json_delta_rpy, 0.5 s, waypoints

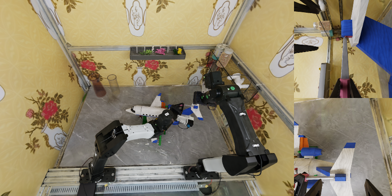R 311 -296 312, 51 -8 -86, -17 -99 -1, 65. L 320 -204 257, 72 -69 0, 1 2 -100, 13. Camera -109 17 849, 64 -1 -77, -2 -100 0

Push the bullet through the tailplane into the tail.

{"right": {"position": {"x": -0.2, "y": 0.0, "z": 0.0}, "grip": 0.70}, "left": {"position": {"x": -1.2, "y": -1.1, "z": -5.7}, "rotation": {"roll": 0.4, "pitch": 0.2, "yaw": -0.3}, "grip": 0.00}}
